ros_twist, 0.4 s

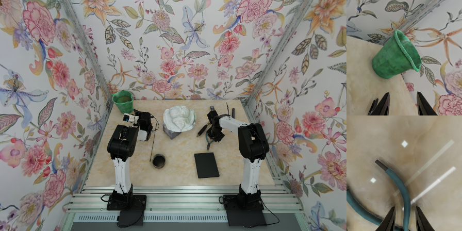R 383 -218 16, 7 -7 -99, -73 -68 0, 26. L 519 331 141, 78 62 -11, 45 -43 78, 34. Camera -133 61 901, 64 0 -77, 0 -100 0

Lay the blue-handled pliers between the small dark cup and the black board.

right_twist: {linear: {x: 0.000, y: 0.000, z: -0.013}, angular: {x: 0.00, y: 0.00, z: 0.00}}
right_gripper: {position: 0.000}
left_twist: {linear: {x: 0.000, y: 0.000, z: 0.000}, angular: {x: 0.00, y: 0.00, z: 0.00}}
left_gripper: {position: 0.034}
